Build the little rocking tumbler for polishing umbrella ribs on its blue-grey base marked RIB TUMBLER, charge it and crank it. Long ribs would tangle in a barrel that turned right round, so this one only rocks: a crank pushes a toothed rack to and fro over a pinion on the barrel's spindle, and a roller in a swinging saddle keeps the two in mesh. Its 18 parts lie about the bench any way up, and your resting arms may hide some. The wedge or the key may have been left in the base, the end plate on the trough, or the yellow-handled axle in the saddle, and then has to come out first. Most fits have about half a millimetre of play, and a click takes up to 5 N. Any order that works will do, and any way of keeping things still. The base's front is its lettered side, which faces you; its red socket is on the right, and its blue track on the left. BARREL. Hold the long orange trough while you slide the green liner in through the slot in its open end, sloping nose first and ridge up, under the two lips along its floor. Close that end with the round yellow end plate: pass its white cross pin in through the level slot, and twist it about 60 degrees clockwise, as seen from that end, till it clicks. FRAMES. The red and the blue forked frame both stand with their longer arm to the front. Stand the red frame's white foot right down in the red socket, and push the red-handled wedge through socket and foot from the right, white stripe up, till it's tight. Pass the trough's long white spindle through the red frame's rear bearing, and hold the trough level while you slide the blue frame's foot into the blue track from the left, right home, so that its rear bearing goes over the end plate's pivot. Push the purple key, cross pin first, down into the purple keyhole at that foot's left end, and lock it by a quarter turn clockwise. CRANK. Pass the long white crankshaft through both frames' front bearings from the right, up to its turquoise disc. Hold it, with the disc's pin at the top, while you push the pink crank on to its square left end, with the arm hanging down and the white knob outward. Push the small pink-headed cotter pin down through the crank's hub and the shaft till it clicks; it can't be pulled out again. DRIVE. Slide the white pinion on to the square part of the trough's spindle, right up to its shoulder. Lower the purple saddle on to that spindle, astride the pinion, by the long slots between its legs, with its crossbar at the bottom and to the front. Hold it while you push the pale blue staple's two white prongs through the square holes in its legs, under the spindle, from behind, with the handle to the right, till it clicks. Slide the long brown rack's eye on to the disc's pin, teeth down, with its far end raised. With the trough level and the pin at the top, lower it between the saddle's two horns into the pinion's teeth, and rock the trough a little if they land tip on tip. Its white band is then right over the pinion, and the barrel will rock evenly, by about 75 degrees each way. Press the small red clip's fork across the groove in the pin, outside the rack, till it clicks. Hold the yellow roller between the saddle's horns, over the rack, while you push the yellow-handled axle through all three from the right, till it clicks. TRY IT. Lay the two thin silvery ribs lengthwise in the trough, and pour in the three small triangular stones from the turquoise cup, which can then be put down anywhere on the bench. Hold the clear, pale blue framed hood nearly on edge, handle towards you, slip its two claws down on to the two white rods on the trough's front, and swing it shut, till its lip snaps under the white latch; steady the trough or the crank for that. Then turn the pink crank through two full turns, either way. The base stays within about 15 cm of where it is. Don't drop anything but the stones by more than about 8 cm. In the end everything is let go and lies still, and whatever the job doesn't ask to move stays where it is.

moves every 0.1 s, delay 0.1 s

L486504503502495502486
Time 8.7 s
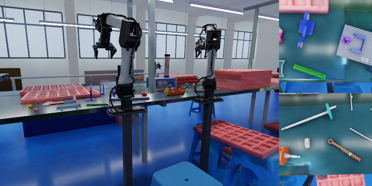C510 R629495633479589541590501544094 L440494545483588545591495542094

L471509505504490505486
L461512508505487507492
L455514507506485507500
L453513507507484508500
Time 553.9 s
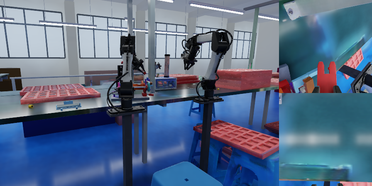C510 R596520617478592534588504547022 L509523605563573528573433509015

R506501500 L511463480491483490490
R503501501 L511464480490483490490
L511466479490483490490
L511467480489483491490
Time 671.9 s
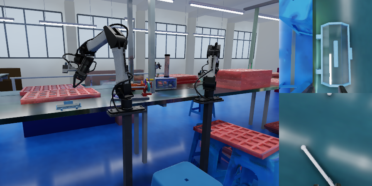C510 R654563669469590530564497577018 L400538514458584466459516590025

R485505495499474508500
R486506493498474509500
R486506491498475509500
R485505490497475509500
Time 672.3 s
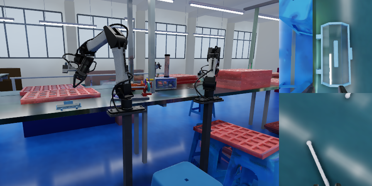C510 R654564670464591521543497590018 L400538514458584466459516590025

R484505488496475509500
R483504488496475510500
R485506492497476508500
R487508497499477507500
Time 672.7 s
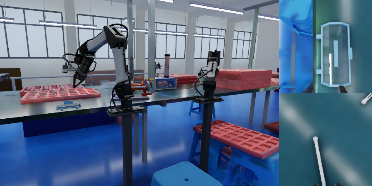C510 R655563670460591512522497598018 L400538514458584466459516590025

R484513498499485507500
R481518496498492507500
R479519494496497507500
R480517497497498507500
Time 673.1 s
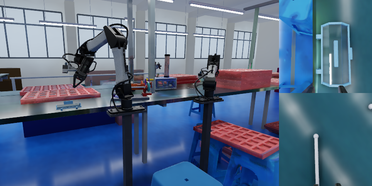C510 R654567670458590506512499599018 L400538514458584466459516590025

R482511504500499505500
R483511504501499505500
R483512503500499505500
R483511503501500505500
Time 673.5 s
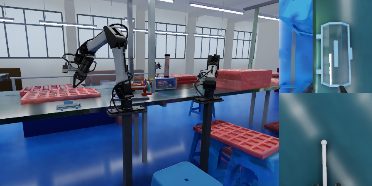C510 R652570669457590504511501599018 L400538514458584466459516590025

R484508504502500504500
R484506503501500505500
R486500505502500504500
R486500504502500504500
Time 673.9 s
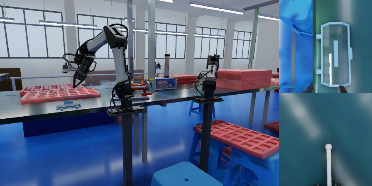C510 R651572669456590503510501599018 L400538514458584466459516590025

R486500504502500504500
R486500504502500504500
R486500505501500504500
R486500504501500504500
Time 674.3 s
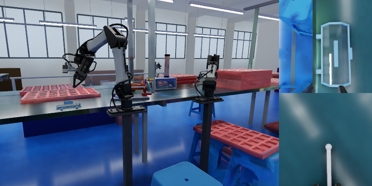C510 R651572669456590504510501599018 L400538514458584466459516590025

R487500504501500504500
R490500503501500504500
R494500503501501503500
R496500502501501503500
